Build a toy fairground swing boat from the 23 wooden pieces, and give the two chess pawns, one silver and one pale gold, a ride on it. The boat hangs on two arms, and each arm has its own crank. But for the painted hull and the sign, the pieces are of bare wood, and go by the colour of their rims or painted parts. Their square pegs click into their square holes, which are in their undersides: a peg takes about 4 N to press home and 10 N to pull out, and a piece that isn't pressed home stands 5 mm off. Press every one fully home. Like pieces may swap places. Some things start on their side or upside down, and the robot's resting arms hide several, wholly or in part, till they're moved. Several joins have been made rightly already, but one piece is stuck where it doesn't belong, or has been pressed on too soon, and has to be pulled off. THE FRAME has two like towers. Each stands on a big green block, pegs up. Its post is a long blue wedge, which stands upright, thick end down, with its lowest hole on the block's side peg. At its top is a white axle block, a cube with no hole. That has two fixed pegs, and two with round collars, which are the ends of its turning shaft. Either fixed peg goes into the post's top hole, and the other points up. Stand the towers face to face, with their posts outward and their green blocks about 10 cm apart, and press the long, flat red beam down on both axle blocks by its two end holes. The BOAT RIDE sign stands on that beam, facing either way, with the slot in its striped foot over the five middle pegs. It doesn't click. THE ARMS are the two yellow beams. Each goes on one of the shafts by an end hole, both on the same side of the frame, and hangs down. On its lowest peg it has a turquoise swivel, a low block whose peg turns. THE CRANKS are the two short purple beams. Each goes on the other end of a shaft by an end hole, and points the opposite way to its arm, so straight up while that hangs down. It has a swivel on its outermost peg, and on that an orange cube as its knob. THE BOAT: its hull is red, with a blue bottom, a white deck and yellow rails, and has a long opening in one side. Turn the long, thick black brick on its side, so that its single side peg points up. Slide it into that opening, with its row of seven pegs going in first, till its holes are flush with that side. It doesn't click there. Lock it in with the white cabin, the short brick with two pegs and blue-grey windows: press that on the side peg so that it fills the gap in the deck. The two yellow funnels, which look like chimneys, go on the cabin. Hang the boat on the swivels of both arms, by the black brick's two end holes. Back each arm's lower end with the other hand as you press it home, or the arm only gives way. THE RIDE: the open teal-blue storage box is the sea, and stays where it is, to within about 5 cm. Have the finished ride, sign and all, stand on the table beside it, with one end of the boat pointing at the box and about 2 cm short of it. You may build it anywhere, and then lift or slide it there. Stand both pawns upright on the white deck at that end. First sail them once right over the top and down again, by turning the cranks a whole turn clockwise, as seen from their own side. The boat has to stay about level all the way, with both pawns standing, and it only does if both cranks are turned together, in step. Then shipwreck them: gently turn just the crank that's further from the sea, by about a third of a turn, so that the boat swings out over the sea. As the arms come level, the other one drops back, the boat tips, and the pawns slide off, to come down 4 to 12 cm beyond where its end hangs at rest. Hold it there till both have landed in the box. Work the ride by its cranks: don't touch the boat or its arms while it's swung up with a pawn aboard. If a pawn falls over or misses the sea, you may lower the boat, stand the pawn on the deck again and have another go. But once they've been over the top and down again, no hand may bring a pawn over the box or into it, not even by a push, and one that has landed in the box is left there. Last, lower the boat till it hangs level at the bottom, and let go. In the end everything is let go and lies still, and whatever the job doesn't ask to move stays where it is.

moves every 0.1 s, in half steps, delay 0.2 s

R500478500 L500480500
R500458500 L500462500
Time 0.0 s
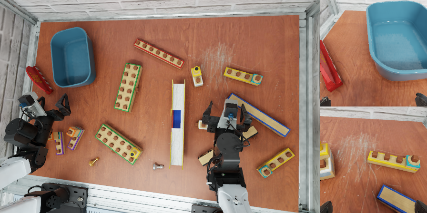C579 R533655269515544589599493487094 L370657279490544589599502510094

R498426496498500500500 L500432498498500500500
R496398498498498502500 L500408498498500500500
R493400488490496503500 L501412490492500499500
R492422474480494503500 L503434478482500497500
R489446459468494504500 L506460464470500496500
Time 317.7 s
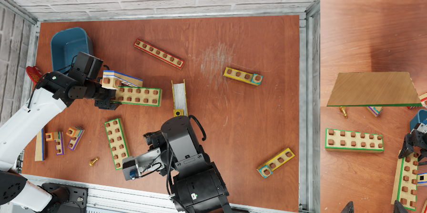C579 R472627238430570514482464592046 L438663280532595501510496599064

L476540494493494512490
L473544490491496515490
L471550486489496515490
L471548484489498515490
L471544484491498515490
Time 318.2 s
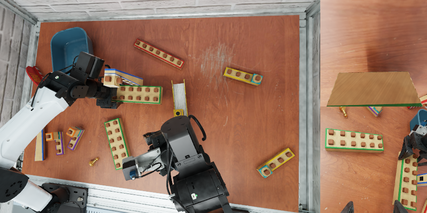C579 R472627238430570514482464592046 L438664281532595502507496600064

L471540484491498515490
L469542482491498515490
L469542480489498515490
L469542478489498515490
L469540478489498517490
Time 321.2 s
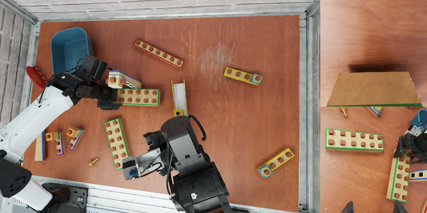C579 R472627238430570514482464592046 L435671279526596498505501600064

L498502500
L498504500
L498504500
L498504502
L498504504
L498504504
L498504504
L498504504
L500502504
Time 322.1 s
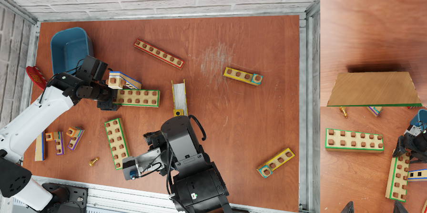C579 R472627238430570514482464592046 L435671279526597497506501600064

L500500506
L500500504
L500500504
L500500504
hold
hold
L502500502502500496490
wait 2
L506494502502500494490
L506494500
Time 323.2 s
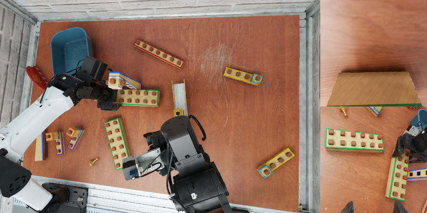C579 R472627238430570514482465592046 L434673279526596498506501600064

L506494498
L506492498
L506492500
L506492500
L506492500
L506492498
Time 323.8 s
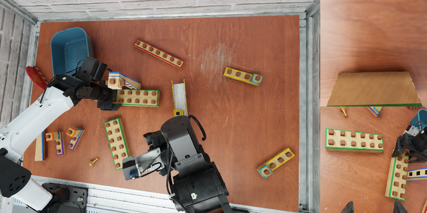C579 R472627238430570514482465592046 L434673279527596498505501600064

L506492500
L506494500
L506494500
L506494500
L506494500
L506492500
L506494500
L506494500
L506494498
L506494498
L506494498
L506494500
L506494500
L506494500
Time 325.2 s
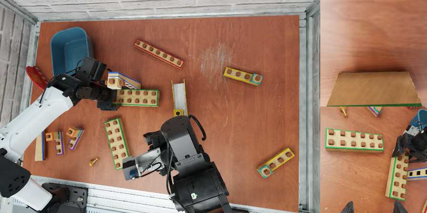C579 R472627238430570514482465592046 L434673279527596498505501600064

L506494498
L506494500
L506494500
L506494500
L502494500
L500494500
L500496500
L498496500
L498496500
L498498500
L498500500
hold
L500502500
L498502500
L498504500
L498506500
L500506500
L500508500
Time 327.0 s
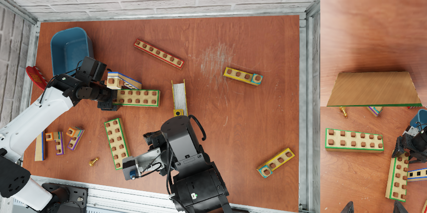C579 R472627238430570514482464592046 L435673279529596497506501600064

L498508500
L498508500
L498508500
L498508500
L500508500
L498508500
L498508500
L498508500
L498508500
L498508500
L500504500500500500531
L500500500500500500531
L500500500500500500528
L494500494
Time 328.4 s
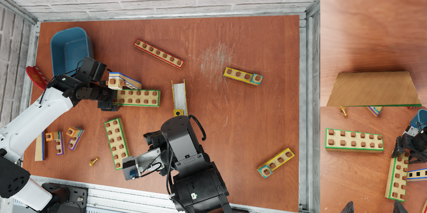C579 R472627238430570514482464592046 L435673279530595499506499600079

L490500493496500506500
L487502491496500506500
L487502491497500508500
L487502491495500508500
L487502491495498508500
L487500491497498508500
L487500491497498508500
L487500491495498508500
L486502493495498508500
L486502493495498508500
L487500491495498508500
L487500491495498508500
L487502491495498508500
L485500491495498508500
L487500491495498508500
L487500491495498508500
L487500491495498508500
L485500491495498508500
L486500493495498508500
L488500493497498508500
